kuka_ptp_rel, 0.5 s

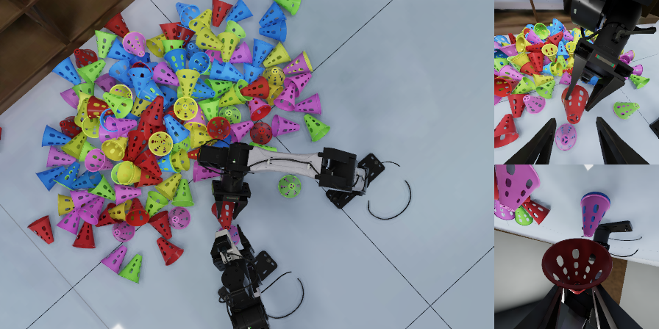R joints 40 111 91 -63 -60 82, 197 131 174, -52 70 -49, -70 -67 -23, 42. L joints -20 15 39 -56 6 -3, 156 159 205, 75 -38 -53, -39 -91 10, 58. Camera 206 40 1499, 4 -3 -100, -67 -74 0

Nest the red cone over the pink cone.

R: PTP_REL {A1 -0.01, A2 0.03, A3 -0.19, A4 0.00, A5 0.12, A6 0.08}
R: GRIP(32.6)
L: PTP_REL {A1 -1.58, A2 2.43, A3 -4.79, A4 4.58, A5 -2.61, A6 -2.35}
